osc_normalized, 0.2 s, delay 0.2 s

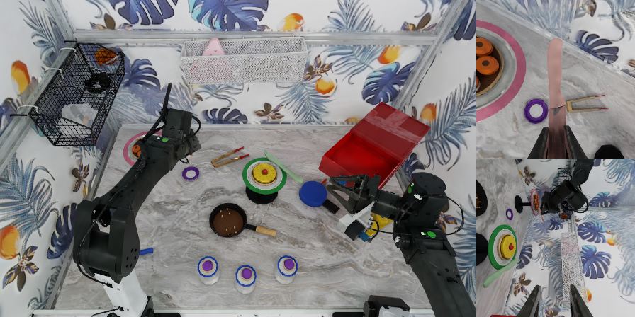R 258 -178 303, 49 87 -7, 6 5 100, 30. L 484 218 197, 71 3 -71, 33 -90 29, 18. Camera -116 58 874, 62 -1 -78, -1 -100 1

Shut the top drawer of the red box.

[0.000, 0.000, 0.000, 0.000, 0.000, 0.000, 0.36, 0.058, 0.078, 0.008, 0.091, -0.010, 0.058, 1.00]
